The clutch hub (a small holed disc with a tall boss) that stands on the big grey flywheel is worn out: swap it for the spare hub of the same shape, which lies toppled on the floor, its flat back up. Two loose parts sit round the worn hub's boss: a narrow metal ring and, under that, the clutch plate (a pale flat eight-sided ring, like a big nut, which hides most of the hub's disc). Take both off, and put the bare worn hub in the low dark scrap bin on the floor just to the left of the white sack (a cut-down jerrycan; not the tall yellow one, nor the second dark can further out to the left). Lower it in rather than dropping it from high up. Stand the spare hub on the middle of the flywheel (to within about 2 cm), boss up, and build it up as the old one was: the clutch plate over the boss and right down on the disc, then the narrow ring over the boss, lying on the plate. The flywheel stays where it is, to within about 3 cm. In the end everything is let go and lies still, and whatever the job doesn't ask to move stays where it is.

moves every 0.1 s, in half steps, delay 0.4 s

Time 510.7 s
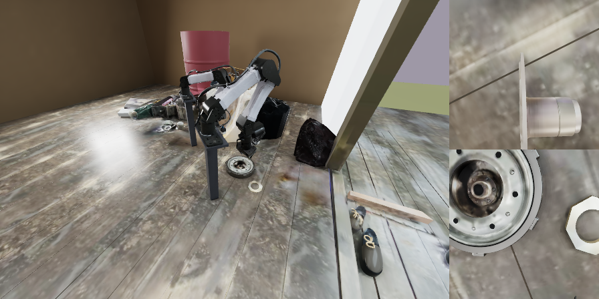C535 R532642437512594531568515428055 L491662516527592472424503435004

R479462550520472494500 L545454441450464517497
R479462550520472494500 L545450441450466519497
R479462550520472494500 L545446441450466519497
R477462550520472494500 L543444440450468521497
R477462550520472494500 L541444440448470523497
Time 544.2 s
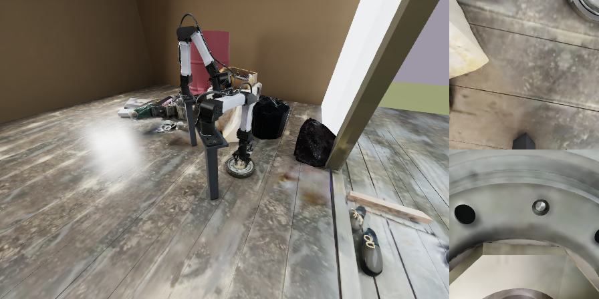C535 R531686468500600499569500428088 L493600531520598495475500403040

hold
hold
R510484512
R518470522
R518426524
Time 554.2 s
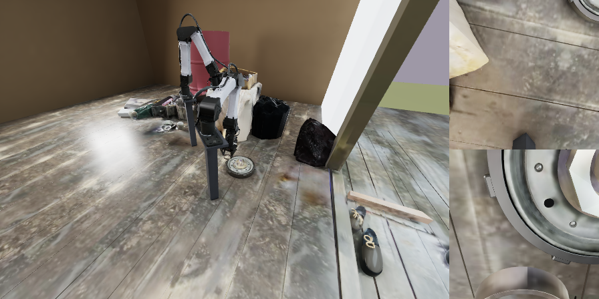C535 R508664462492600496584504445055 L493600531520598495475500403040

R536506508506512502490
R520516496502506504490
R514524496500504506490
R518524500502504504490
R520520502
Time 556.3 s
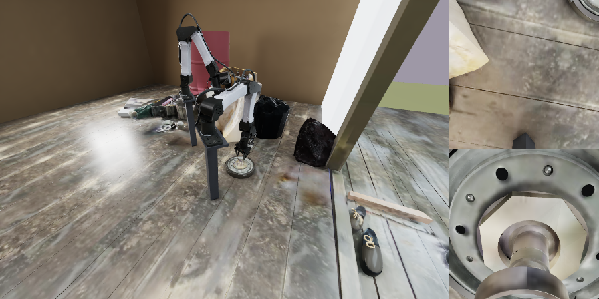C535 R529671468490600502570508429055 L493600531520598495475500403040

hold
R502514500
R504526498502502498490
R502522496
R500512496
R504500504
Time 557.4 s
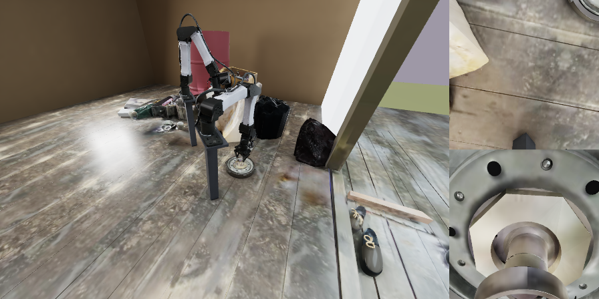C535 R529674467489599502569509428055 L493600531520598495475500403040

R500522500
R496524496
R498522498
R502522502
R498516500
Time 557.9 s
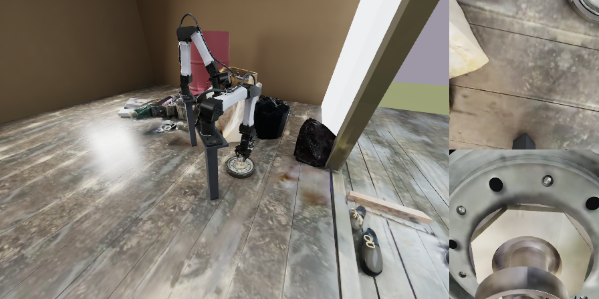C535 R530677468491600503569509428055 L493600531520598495475500403040

R498514498
R498516498
R498518498
R498520498
R498512498
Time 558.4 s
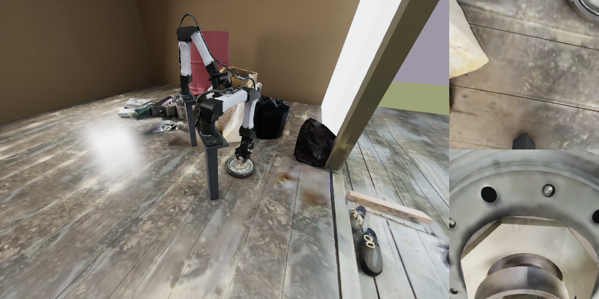C535 R530680469491600504569509428055 L493600531520598495475500403040

R498506498
hold
hold
hold
R498502498498500502521
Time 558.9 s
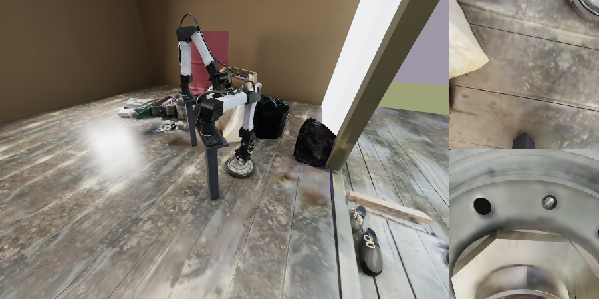C535 R531683469491600504569509428055 L493600531520598495475500403040

R498502500498500502521
R498500498498500500517
R496502496
R494502494
R496502494
R502490504
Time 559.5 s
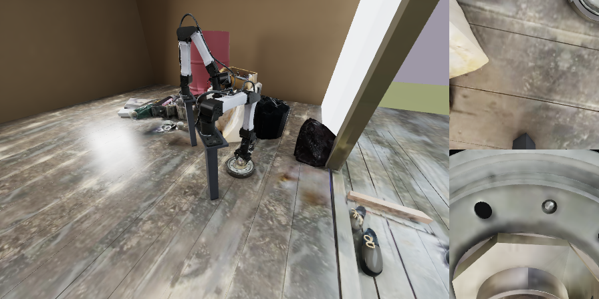C535 R531683469491600504569509428074 L493600531520598495475500403040

R510480514
R516454520
R526430530504500496500
R526394526504500488500
R526370526506500480500
R522374520504500476500
R516388516500500474500
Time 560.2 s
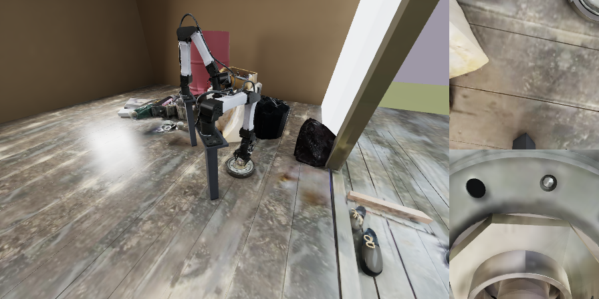C535 R529681466487599499569508428074 L493600531520598495475500403040

R514426514500500480500
R518454516500502484500
R522472520504502486500
R520476520504502488500
R520474522504500490500
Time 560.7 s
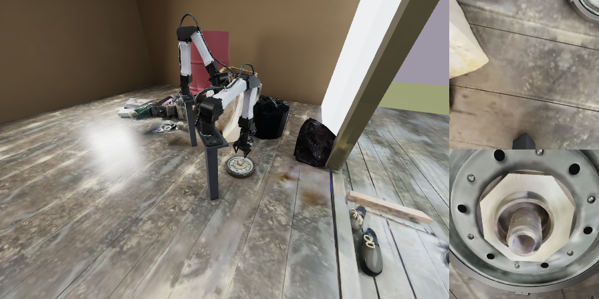C535 R528662465494600498570503429074 L493600531520598495475500403040

R520474526506500490500
R518478524506500492500
R512486516504500494500
R504494504
hold
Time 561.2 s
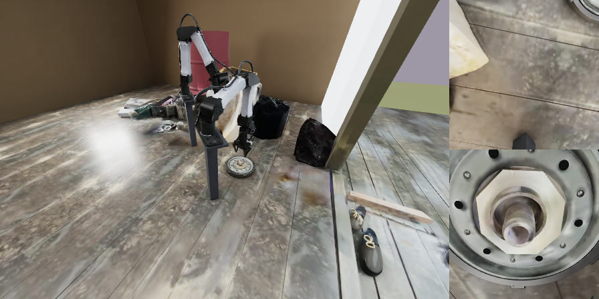C535 R529660466497600497569500428074 L493600531520598495475500403040

hold
hold
hold
hold
hold
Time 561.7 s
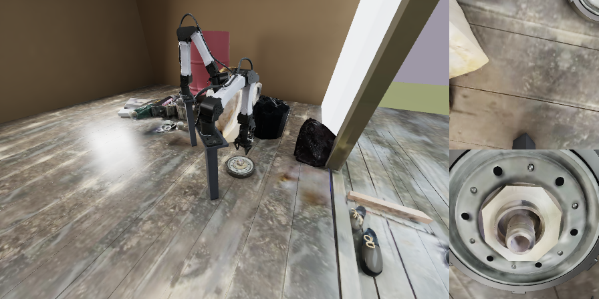C535 R531658468500600499569499428074 L493600531520598495475500403040

hold
hold
hold
hold
hold
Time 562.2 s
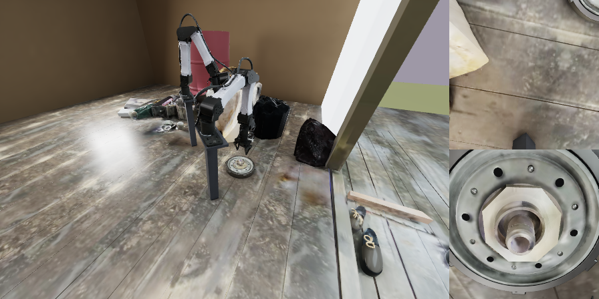C535 R531658468500600499569499428074 L493600531520598495475500403040

hold
hold
hold
hold
hold
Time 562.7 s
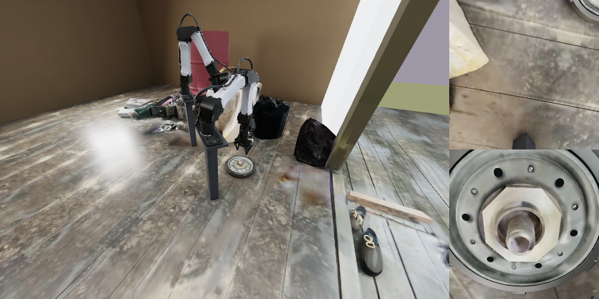C535 R531658468500600499569499428074 L493600531520598495475500403040

done
